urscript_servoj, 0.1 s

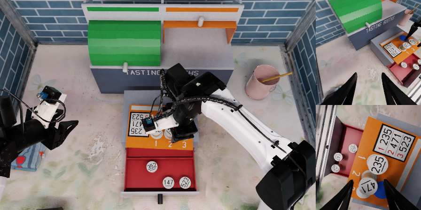R joints 37 107 98 -74 -18 -70, 271 -36 162, -10 32 -94, 95 31 1, 66. L joints 7 57 62 -53 30 30, 268 250 259, 63 -44 -64, -57 -82 0, 54. Camera 2 -4 867, 45 1 -89, 1 -100 -1
servoj([0.6412, 1.8756, 1.7150, -1.2916, -0.3121, -1.2293]) # right
rq_move(75) # right
servoj([0.1195, 0.9930, 1.0752, -0.9305, 0.5311, 0.5254]) # left
rq_move(109) # left

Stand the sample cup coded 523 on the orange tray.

servoj([0.6418, 1.8816, 1.7257, -1.2972, -0.3116, -1.2287]) # right
rq_move(73) # right
rq_move(124) # left
